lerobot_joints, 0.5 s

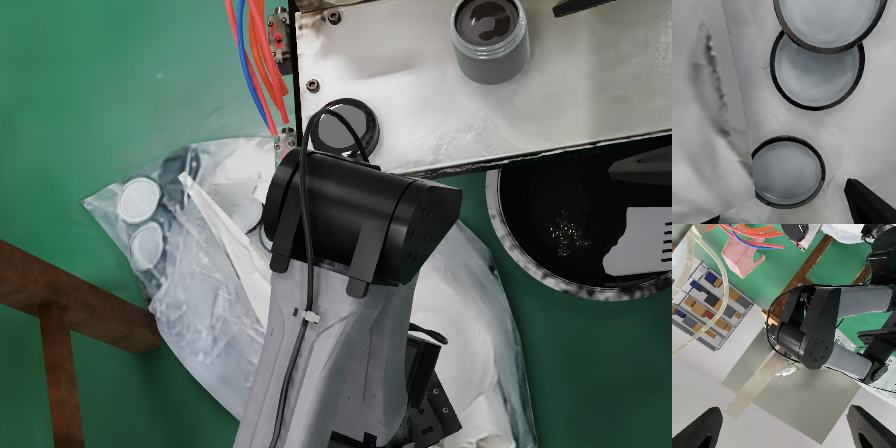R joints -4 62 55 -57 -63 76, 223 -90 554, 25 88 -40, -80 -5 -60, 90. L joints -35 167 32 55 -10 -45, 168 151 37, 23 5 -97, 17 -99 -1, 88. Camera 18 -5 1013, 36 15 -92, -24 -94 -25
{"right_j1.pos": -3.8, "right_j2.pos": 62.4, "right_j3.pos": 54.9, "right_j4.pos": -57.2, "right_j5.pos": -63.2, "right_j6.pos": 76.3, "right_grip.pos": 98, "left_j1.pos": -35.4, "left_j2.pos": 167.0, "left_j3.pos": 31.9, "left_j4.pos": 54.8, "left_j5.pos": -10.2, "left_j6.pos": -45.4, "left_grip.pos": 95}

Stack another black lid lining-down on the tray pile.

{"right_j1.pos": -3.8, "right_j2.pos": 62.4, "right_j3.pos": 54.9, "right_j4.pos": -57.2, "right_j5.pos": -63.2, "right_j6.pos": 76.3, "right_grip.pos": 98, "left_j1.pos": -34.2, "left_j2.pos": 171.3, "left_j3.pos": 34.7, "left_j4.pos": 57.7, "left_j5.pos": -10.1, "left_j6.pos": -43.5, "left_grip.pos": 96}
